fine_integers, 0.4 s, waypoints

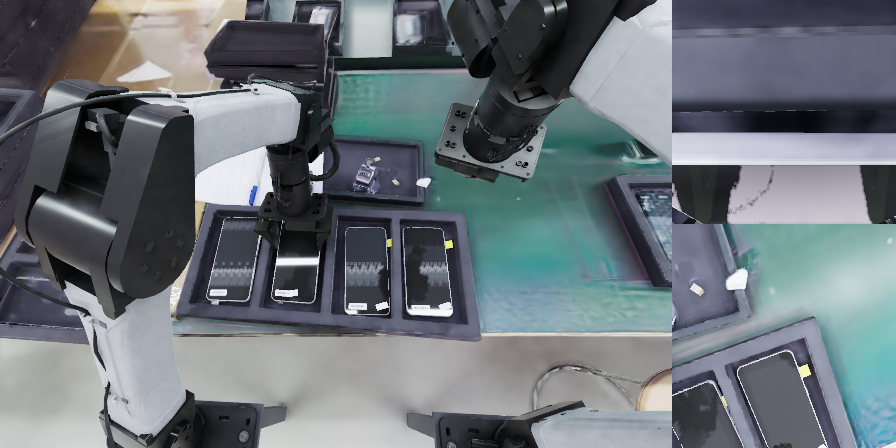R 329 -156 204, 28 -11 -95, -34 -94 0, 0. L 289 93 39, -34 0 -94, -2 -100 1, 76. Camera 50 2 551, 48 4 -88, 4 -100 -3
32864,-15639,20374,30036,-5318,4630,0,28926,9251,3870,30923,-324,-5435,7587

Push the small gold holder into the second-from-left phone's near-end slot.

32858,-15646,20358,30032,-5318,4628,0,28940,9098,2871,31114,-333,-5267,5968
